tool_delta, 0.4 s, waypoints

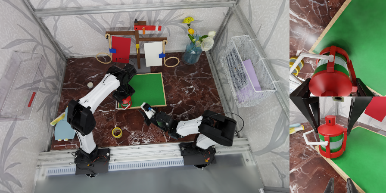R -28 866 355, -74 26 63, 64 -4 77, 21. L -120 832 411, 2 100 -1, 72 -1 69, 66. Camera 987, -1 89 45, 100 1 0

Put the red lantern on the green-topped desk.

R508483524498513505499 L510500500500502491489
